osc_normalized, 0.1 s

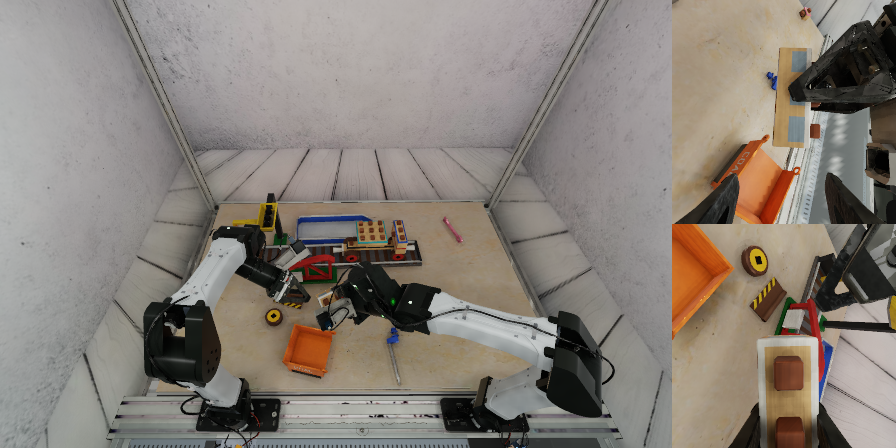R 234 57 197, 47 59 -65, 58 35 74, 31. L 230 143 207, -18 -81 -56, -68 -31 67, 63. Camera -125 54 880, 66 1 -75, 0 -100 -1

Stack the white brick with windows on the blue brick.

[0.114, -0.029, 0.026, 0.036, 0.092, -0.159, 1.00, 0.021, 0.117, -0.079, 0.095, 0.054, 0.157, -0.38]
